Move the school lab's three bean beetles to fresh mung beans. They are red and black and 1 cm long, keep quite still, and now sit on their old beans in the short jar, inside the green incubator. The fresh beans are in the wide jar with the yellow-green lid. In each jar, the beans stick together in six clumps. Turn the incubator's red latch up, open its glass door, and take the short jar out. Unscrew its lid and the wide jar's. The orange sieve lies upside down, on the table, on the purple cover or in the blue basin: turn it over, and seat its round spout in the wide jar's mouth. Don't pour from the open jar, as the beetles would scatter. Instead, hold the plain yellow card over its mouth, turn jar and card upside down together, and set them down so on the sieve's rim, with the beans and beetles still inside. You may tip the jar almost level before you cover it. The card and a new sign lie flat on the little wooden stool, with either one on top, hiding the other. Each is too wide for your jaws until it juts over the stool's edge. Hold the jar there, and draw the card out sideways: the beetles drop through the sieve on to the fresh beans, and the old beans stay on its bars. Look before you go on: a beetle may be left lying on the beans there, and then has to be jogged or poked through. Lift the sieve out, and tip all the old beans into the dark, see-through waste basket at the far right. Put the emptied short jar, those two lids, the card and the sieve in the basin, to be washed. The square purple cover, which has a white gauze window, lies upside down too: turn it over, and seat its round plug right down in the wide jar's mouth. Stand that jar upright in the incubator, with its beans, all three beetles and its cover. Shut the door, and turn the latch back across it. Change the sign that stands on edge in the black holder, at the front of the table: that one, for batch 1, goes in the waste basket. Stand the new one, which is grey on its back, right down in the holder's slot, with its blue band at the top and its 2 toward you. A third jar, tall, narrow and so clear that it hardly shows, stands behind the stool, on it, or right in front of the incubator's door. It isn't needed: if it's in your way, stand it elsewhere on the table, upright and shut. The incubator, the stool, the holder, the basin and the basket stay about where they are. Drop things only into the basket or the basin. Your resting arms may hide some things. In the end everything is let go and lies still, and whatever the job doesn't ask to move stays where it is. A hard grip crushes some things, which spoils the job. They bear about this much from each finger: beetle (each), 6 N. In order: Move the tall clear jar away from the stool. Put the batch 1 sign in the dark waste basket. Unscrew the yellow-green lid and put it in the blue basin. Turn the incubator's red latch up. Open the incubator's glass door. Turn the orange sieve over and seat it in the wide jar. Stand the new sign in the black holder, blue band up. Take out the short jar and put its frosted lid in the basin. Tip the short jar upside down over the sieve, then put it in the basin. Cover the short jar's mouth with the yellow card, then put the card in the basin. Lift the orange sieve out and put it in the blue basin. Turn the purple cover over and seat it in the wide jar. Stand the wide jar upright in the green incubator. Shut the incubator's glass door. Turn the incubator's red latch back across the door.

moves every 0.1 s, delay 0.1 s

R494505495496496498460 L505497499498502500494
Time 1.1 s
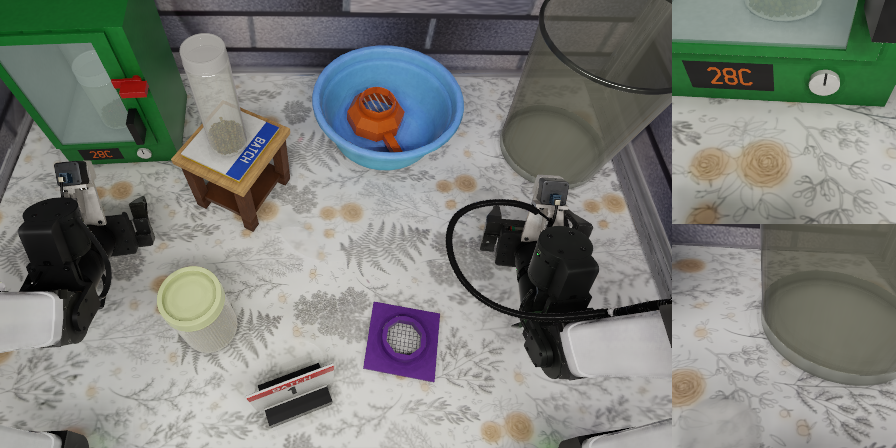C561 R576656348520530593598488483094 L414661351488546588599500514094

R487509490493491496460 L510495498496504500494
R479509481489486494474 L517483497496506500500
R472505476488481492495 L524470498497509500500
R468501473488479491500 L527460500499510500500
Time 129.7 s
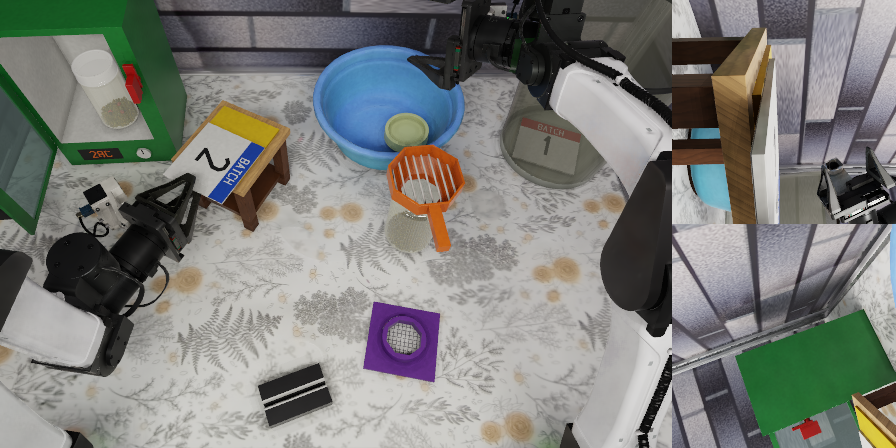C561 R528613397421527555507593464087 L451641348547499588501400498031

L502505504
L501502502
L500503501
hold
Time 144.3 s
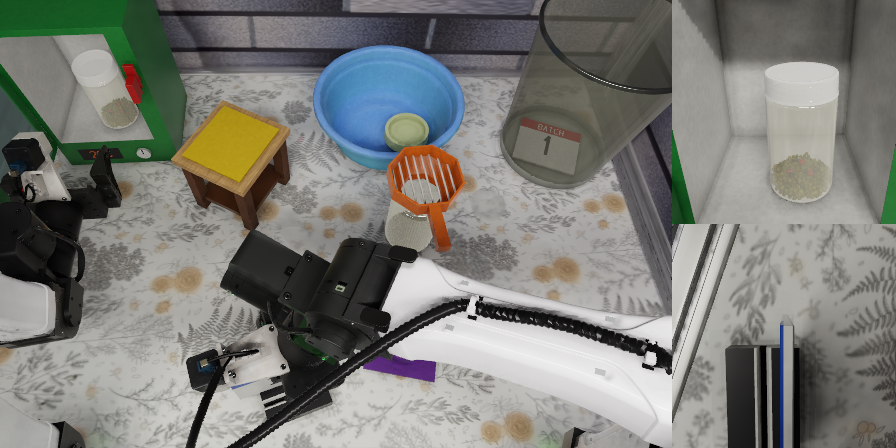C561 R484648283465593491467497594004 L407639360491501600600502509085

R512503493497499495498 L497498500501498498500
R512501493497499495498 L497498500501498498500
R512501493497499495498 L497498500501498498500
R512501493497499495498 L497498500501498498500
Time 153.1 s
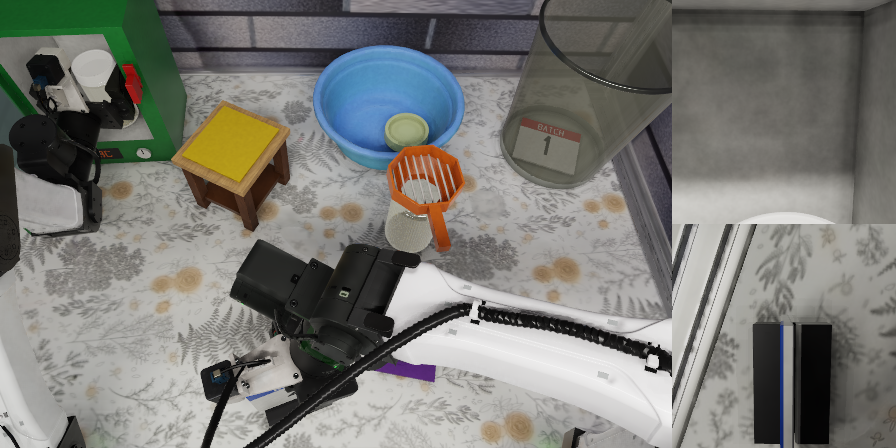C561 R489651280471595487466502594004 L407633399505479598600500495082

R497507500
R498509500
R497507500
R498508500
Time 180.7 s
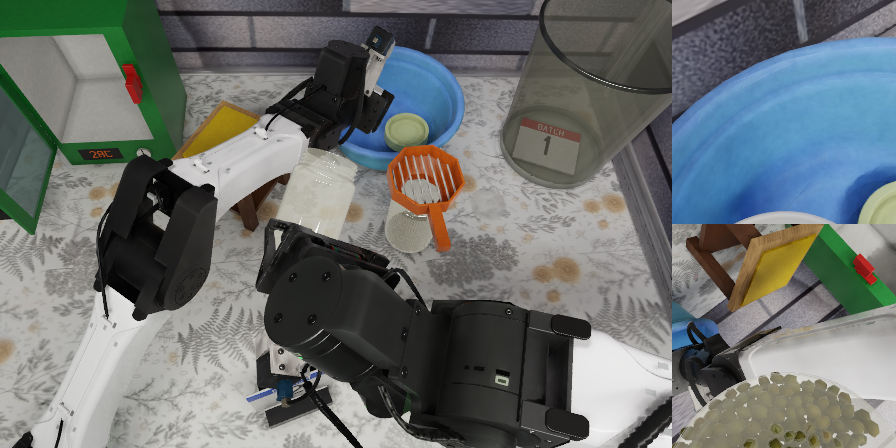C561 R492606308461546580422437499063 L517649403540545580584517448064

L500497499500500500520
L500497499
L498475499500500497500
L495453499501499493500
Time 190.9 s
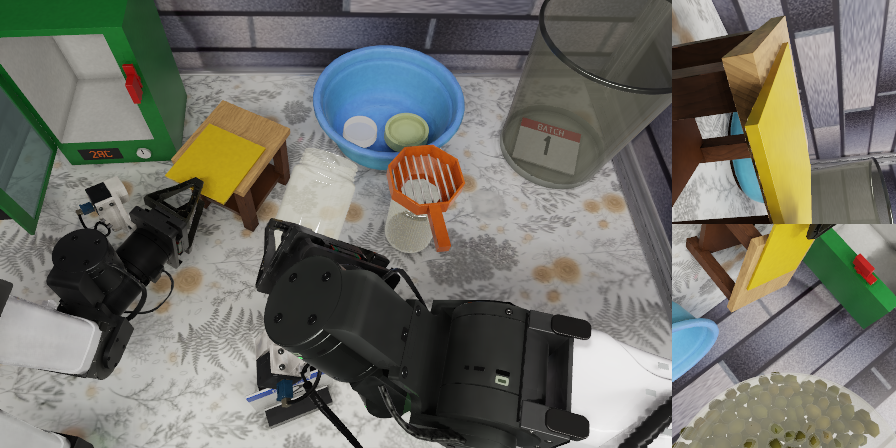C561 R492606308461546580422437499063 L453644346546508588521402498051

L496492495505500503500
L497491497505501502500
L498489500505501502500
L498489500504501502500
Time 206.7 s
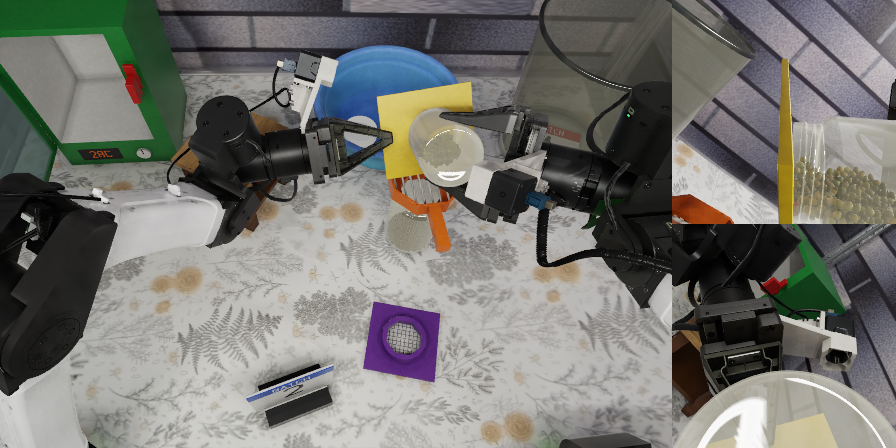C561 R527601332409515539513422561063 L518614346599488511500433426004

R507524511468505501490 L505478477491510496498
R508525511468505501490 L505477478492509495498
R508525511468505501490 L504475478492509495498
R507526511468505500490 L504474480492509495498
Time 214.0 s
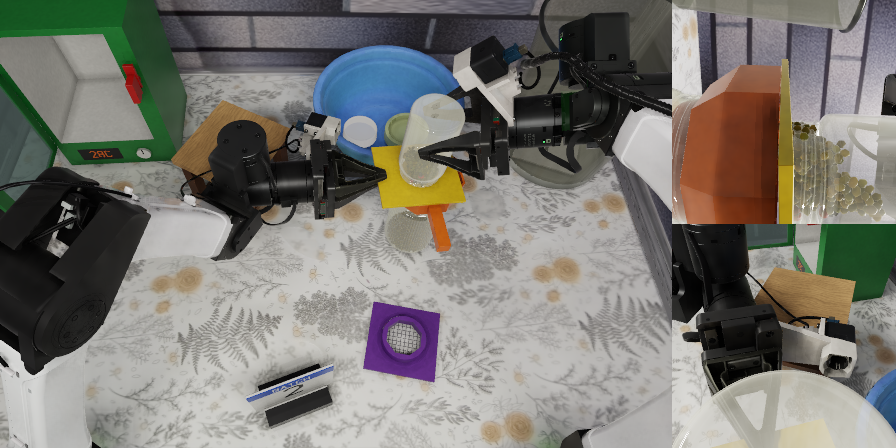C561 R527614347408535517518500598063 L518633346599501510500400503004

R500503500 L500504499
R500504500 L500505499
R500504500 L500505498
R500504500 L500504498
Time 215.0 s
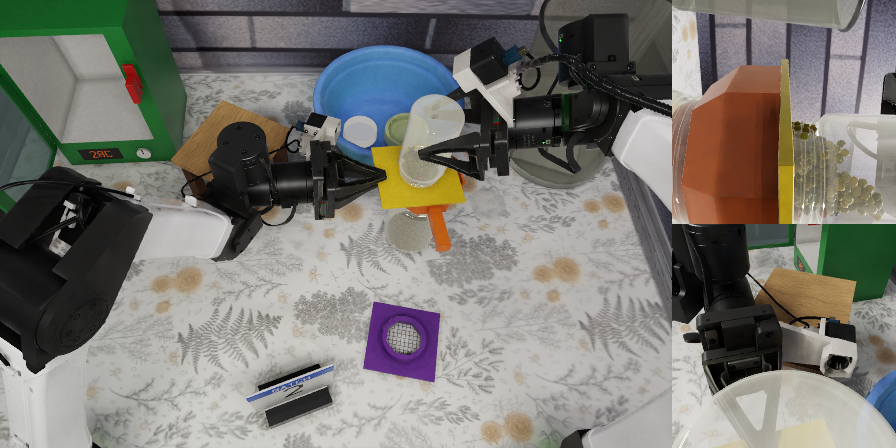C561 R527614347408534517518499598063 L518634346599500510500400502004

R500503500 L500504499
R500503500 L500503499
R501501500 L500502500
R501499500 L500500500499500500498
R500496500 L501496501501500500498
R500494501501499500490 L501492501502500499498
R500495501 L501495501501500500498
R500496501 L500498500500500500498
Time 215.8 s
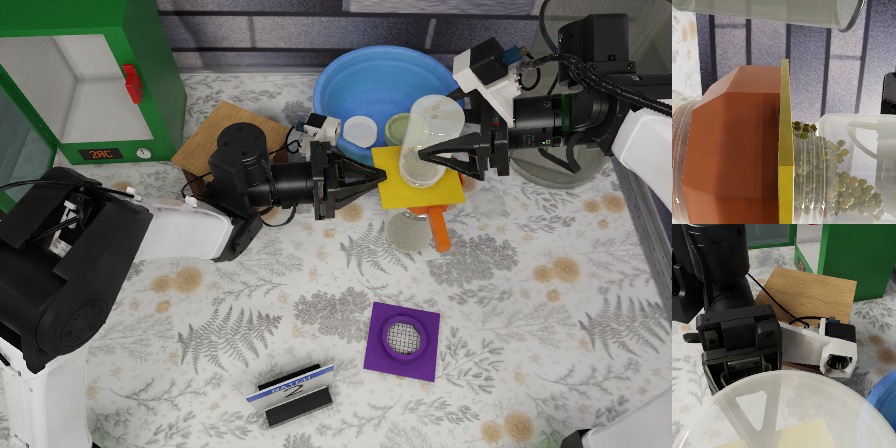C561 R527614347408535517518499598063 L518634346599500510500400502004

R500496501 L500498500
R500496501
R500496501
R500496501 L500498501
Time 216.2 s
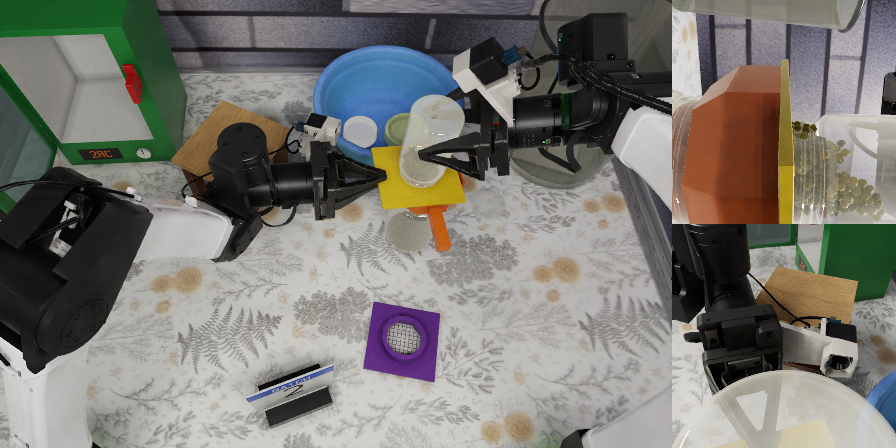C561 R527614347408535517517499598063 L518634346599500511500400502004

R500496502 L500498500
R500496502 L500498500
R500496502
R500496502
R500496502
R500496502
R500496502
R500496502
R500496502
R500496502
R500496502
R500496502
R500496502
R500496502
R500496502
R500496502
R500496502
R500496502
R500496502
R500496502
R500496502
R500496502
R500495502 L500498501
R500493502 L500497501
R500491502 L500497501
R500489501 L500496500
R500490501 L500496500
R500490501 L500497500
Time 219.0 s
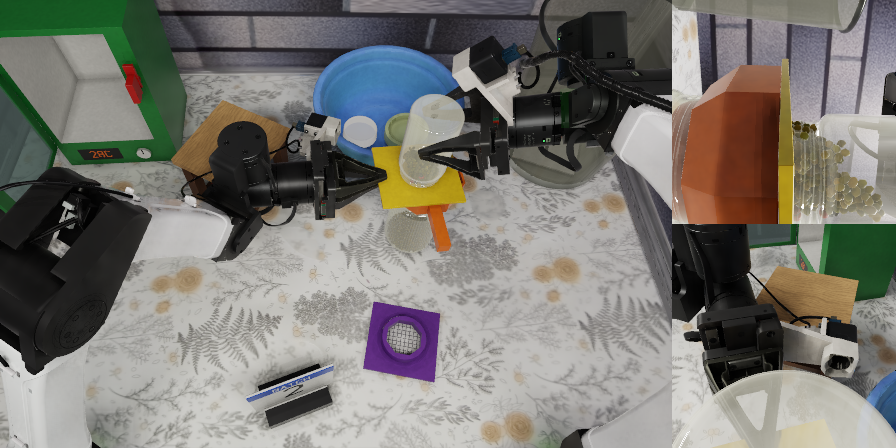C561 R527614347408535516517500599063 L518633346599500510500400503004

R500490501 L500497501
R500490501 L500497501
R500490501 L500497501
R500490501 L500497501
R500491501 L499497501
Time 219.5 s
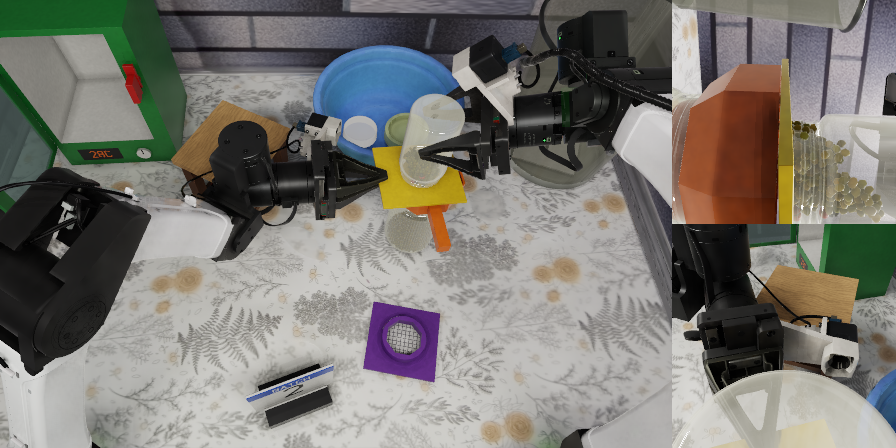C561 R527614347408536516517500598063 L519633345599501510500400504004

R499491501 L499498501
R499493501 L499499501
R499493501
R499494501
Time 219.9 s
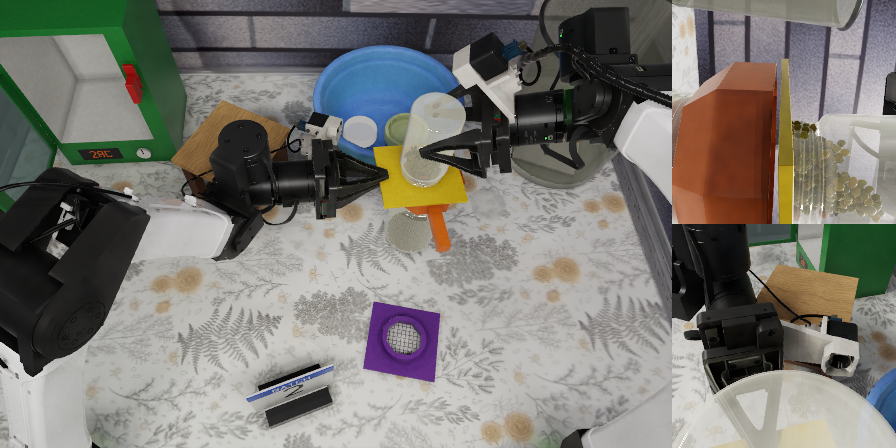C561 R528613347408536516518501598063 L519633345600500510500400503004

R499494501
R499495501
R500495501
R500496501
R499496500
R499497500 L500502500
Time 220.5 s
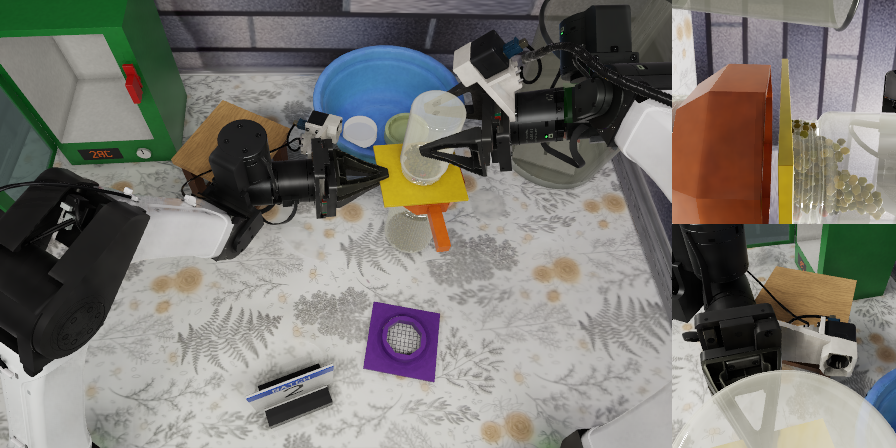C561 R528613347408536517518500598063 L519632345599500510499400502004

R499497499 L500502500
R500498499 L500503500
R500498499 L500503500
R500498498 L500503500
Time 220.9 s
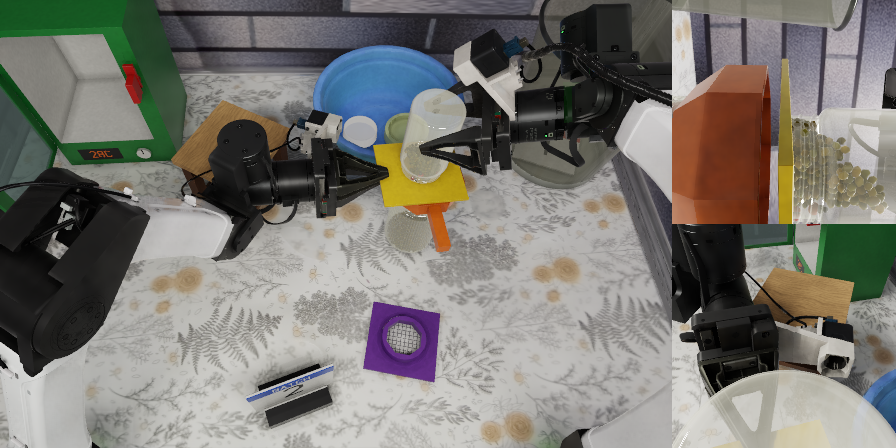C561 R527613348408536517518499598063 L519632345599499510499400501004

R499498498 L500503500
R499498498 L500503500
R499498498 L500503500
R500498498 L500503500
R500498499 L500502500
R500498499 L500502500
R500501498 L500503499
R500504497 L501504498
R501506497 L501505497
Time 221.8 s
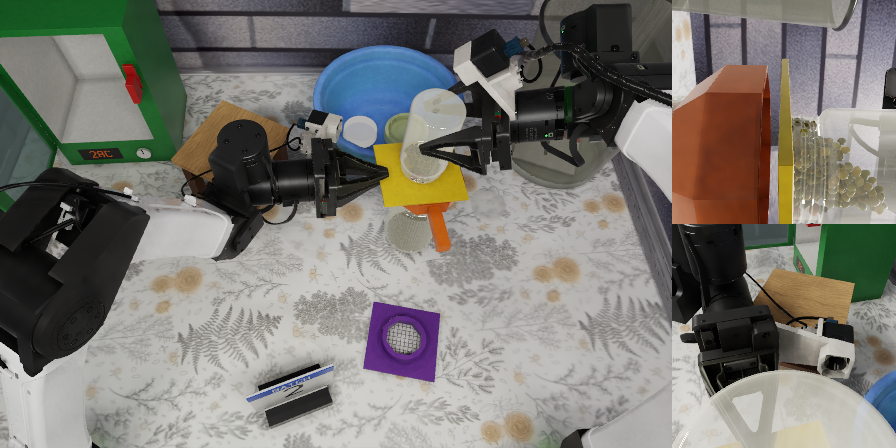C561 R527612348408535517518499598063 L519632345599499510499400501004

R501508496 L501506497500500500498
R501508496 L501506497
R501508497 L501505497
R501508497 L501505497
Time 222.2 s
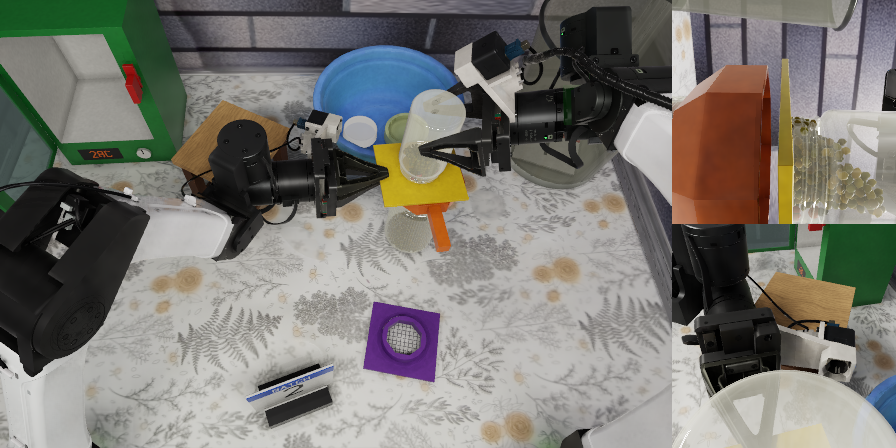C561 R527612347407534517517498599063 L519632345599499510499400501004

R501508497 L501505497
R501508498 L501505497
R501508498 L501505498
R501507498 L501504499
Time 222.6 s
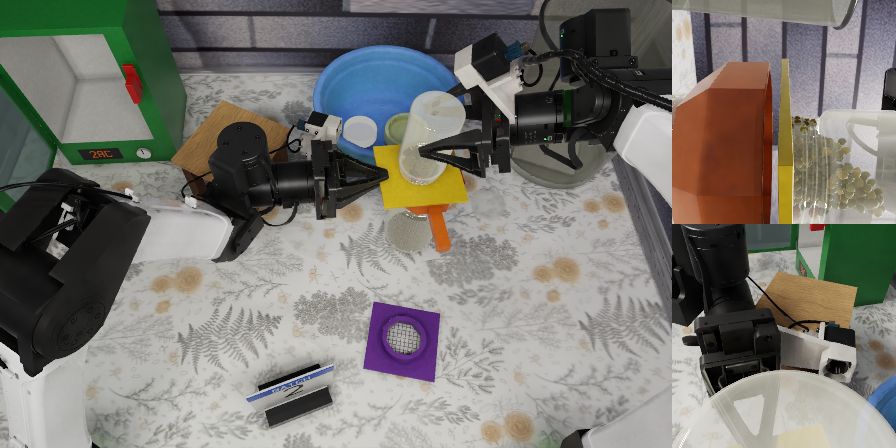C561 R527613347407534516517499599063 L519632345599499510499400501004

R501505499 L501502500
R501504500
R501504501
R501504501
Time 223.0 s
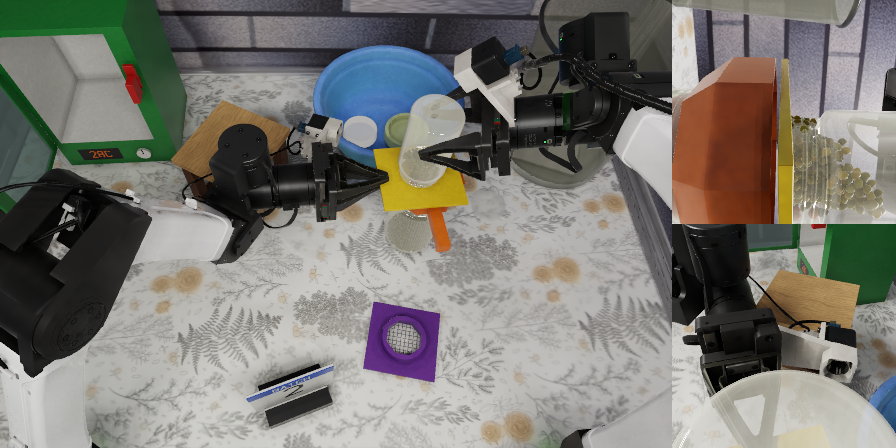C561 R527613347407534516517499599063 L519633344600500510499400502004

R501504501
R501503501
R501503501
R501503501
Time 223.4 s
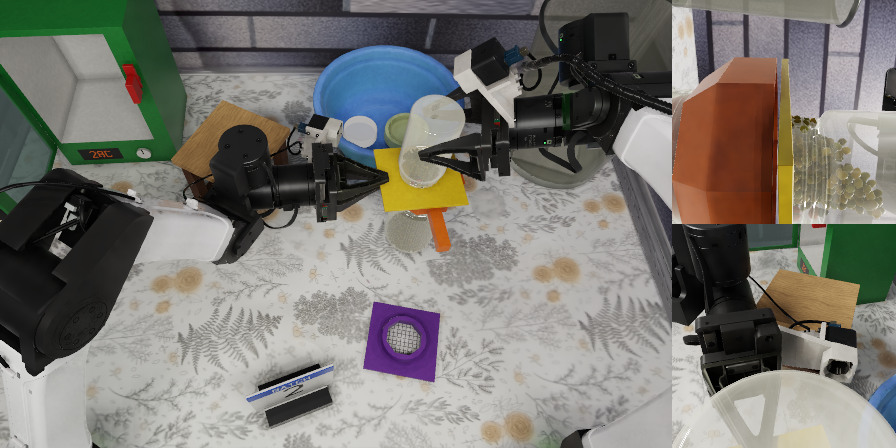C561 R527614346407534516517498599063 L519633344600499510499400501004

R501502501
R501502501
R501502501
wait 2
L499499505500497500498
L498499508500495500498
L497499513500492500498
L496498518500489500498
L495498522500486500498
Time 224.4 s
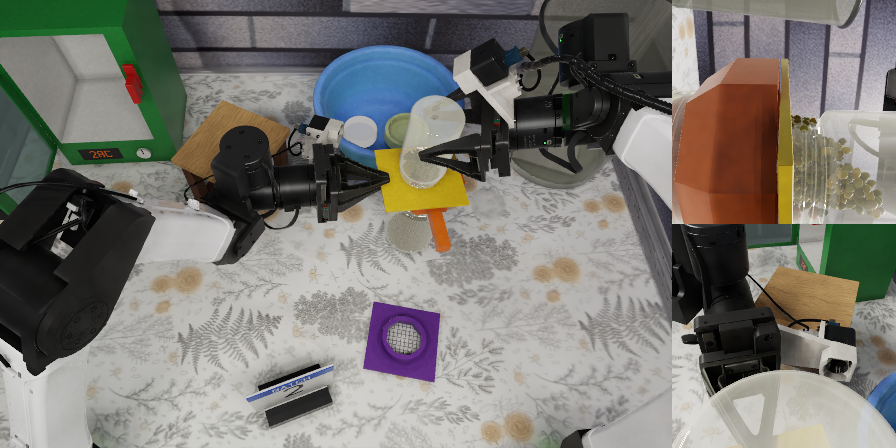C561 R527614347408535517517498599063 L519634345599500511499400501004

L494498524500485499498
L493497526500484499498
L492497526500484499498
L491497526500484499498
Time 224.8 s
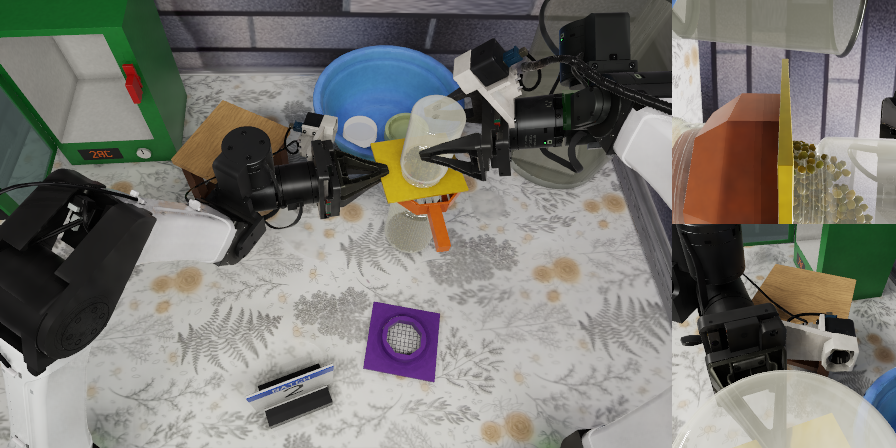C561 R528614347408535517518498598063 L519634349598500520499400501004

L491497525500484499498
L490497525499484499498
L490497524499485499498
L491497519499488499498
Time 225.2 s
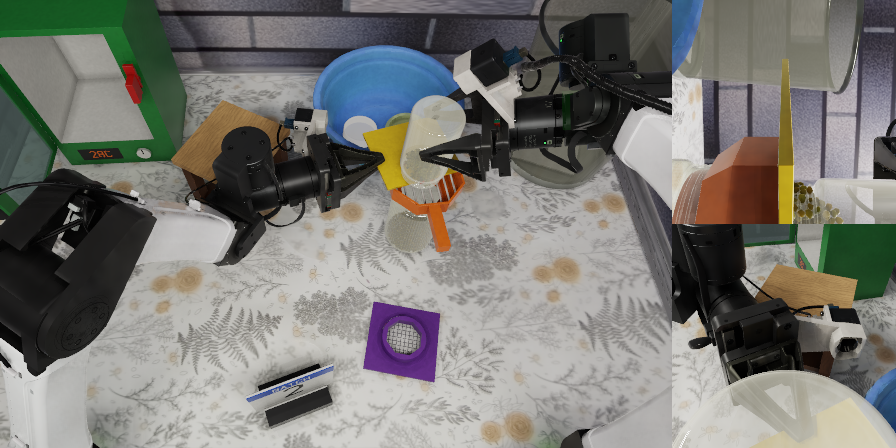C561 R528614347408535517517498598063 L518634354595499532499400500004

L491497518499489499498
L491497517499489499498
L491497517499489499498
L491497517499489499498
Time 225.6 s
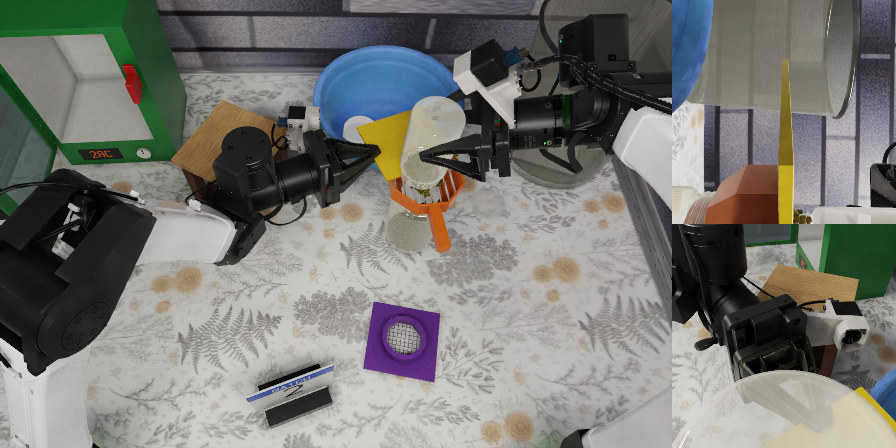C561 R528615347408535517517499599063 L516634357592500539499400500004

L490496517499489499498
L491497515499490499498
L493497512499493499498
L495497509499495499498
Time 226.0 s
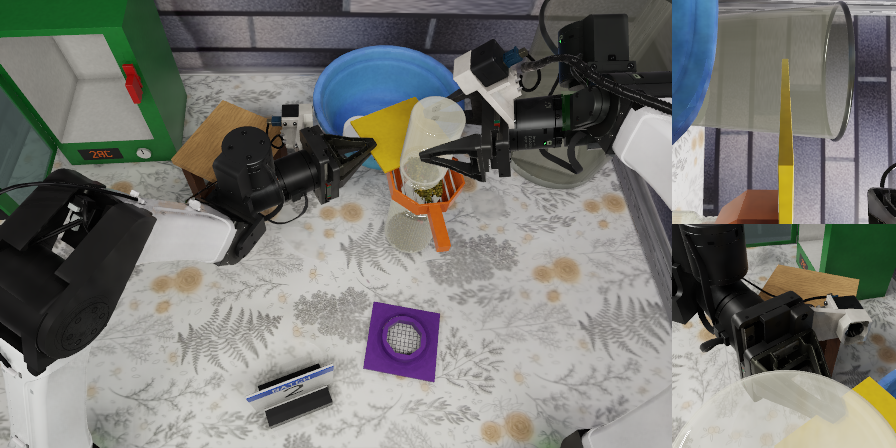C561 R528615347408535516517499599063 L515634360589499546499400500004

L495497507499496499498
L496497507499496499498
L496497506500497499498
L496498505
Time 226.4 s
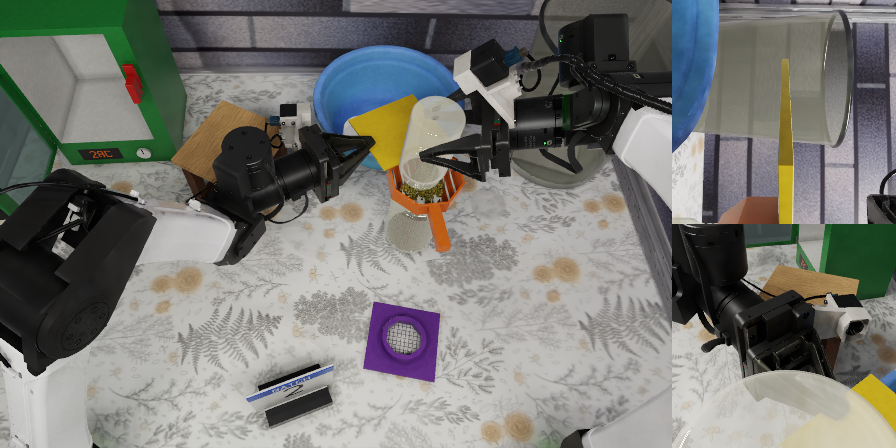C561 R528614347408535516517499599063 L515633361588499548499400501004

L497499503
L498505501
R499498500 L499507499497500502498
R499498500 L500507498497501502498
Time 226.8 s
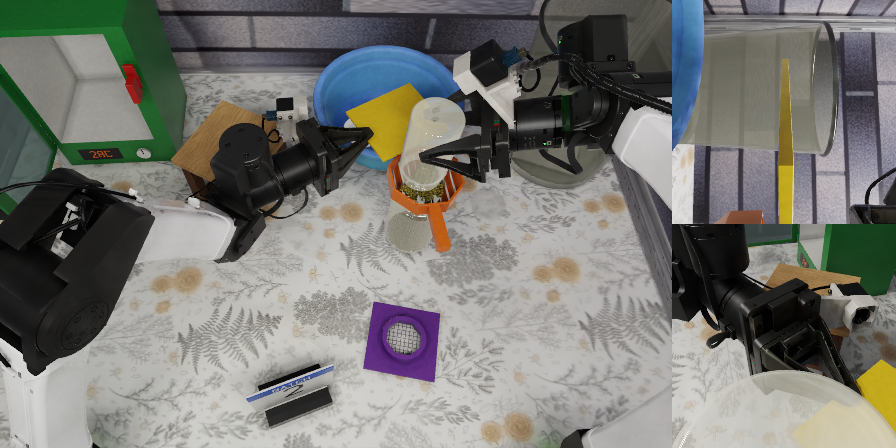C561 R528615347408535516517500598063 L514631363587496550497400498004

R500498501 L500508498497501502498
R500498501 L500507498498501502498
R500498501 L500505498
R500498500 L500504498
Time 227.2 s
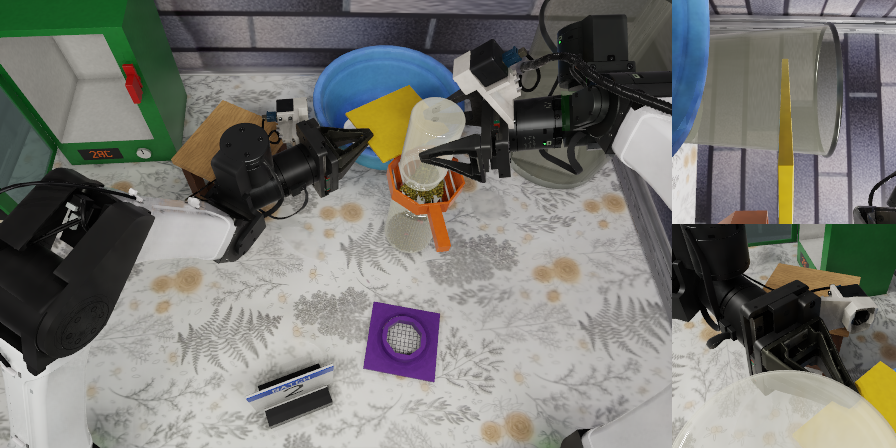C561 R528615347408535516517500598063 L514632363587498550497400500004

L500503498
L499502499
L500501498
hold
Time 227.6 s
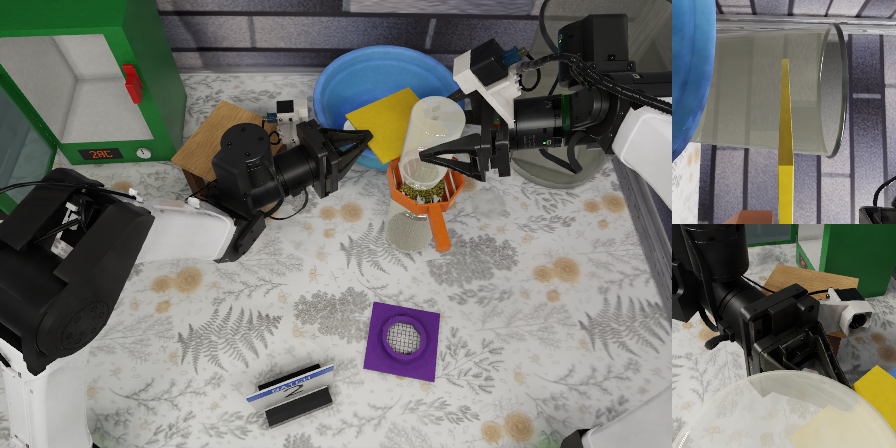C561 R528615347408535517517499598063 L514633363587499550498400501004

hold
hold
hold
hold
